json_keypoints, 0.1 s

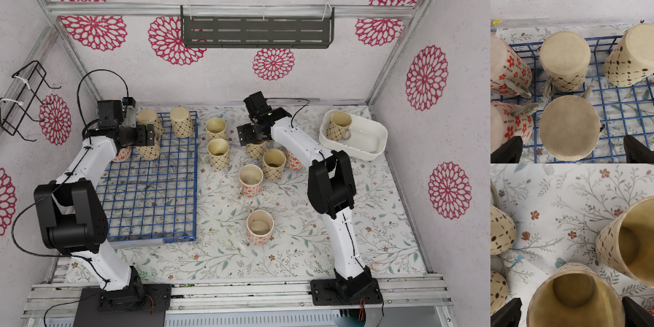R 511 -60 101, 48 12 -87, 23 -97 -1, 91. L 486 332 155, 66 -4 -75, -5 -100 1, 91. Camera -104 0 913, 52 -2 -85, -3 -100 1
{"right": {"points": [453.7, -74.3, 205.6, 498.4, -5.8, 101.6, 524.2, -114.2, 101.0]}, "left": {"points": [407.2, 336.3, 245.4, 483.3, 276.7, 155.4, 488.4, 387.3, 154.5]}}

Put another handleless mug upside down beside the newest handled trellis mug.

{"right": {"points": [457.0, -72.7, 190.5, 498.4, -5.6, 84.1, 525.1, -114.1, 84.8]}, "left": {"points": [385.0, 335.0, 244.0, 452.1, 265.2, 153.7, 457.5, 375.9, 141.1]}}
